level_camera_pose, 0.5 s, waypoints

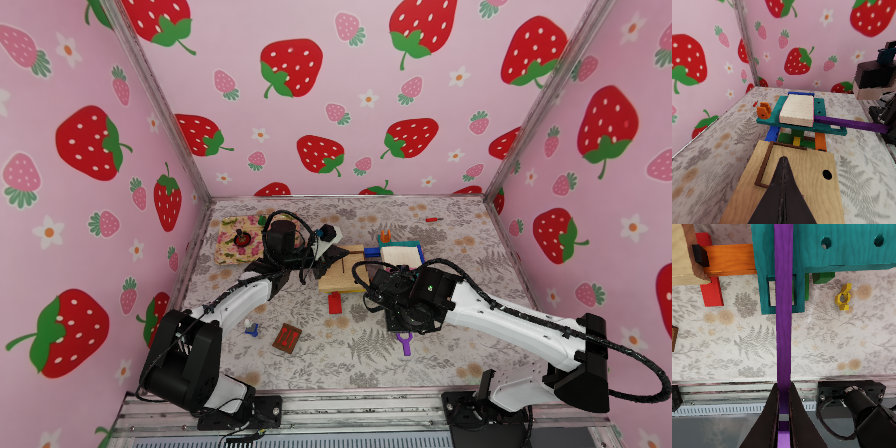R 163 711 272, 4 97 23, 100 -4 2, 11. L 22 663 437, 92 25 30, 29 5 -96, 0. Camera 893, 0 78 63, 100 0 0
R541678318504597523600496502011 L505666359592525530529505404000

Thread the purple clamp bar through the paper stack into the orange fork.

R538677322501597525600499501000 L505666359592525529529505404000
